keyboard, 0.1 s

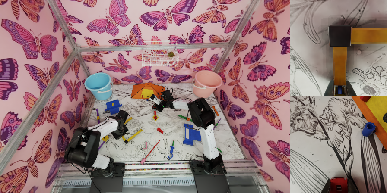R 60 854 576, -64 71 29, 45 3 89, 20. L -192 854 335, -9 99 11, 77 0 64, 14. Camera 872, -1 78 63, 100 2 0

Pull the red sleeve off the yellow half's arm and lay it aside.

R> r1 w1 x5 L> x14
